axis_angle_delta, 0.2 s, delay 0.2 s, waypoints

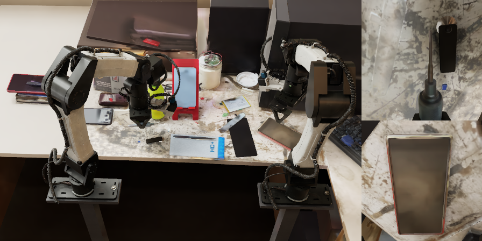R 247 -304 113, 1 0 -100, 79 -62 1, 93. L 223 157 68, 1 -1 -100, -99 -12 -1, 15. Camera -661 4 1019, 69 2 -73, 3 -100 0

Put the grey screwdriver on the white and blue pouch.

right position: 0.0 0.0 -0.1; rotation: 0.22 0.35 -0.91 0.7; gripper: 9.4
left position: -1.5 -7.1 0.2; rotation: 0.19 0.16 0.97 2.3; gripper: 0.0
